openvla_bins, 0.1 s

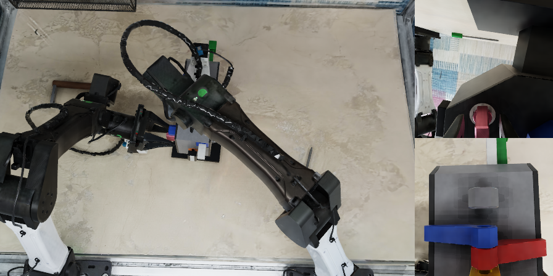R -20 -85 871, 5 -20 98, 99 11 -3, 76. L -89 -3 941, 96 22 19, 12 -89 44, 30. Camera 1002, 1 -30 -95

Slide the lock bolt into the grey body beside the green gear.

128 128 128 128 128 128 95 128 128 127 127 128 128 71
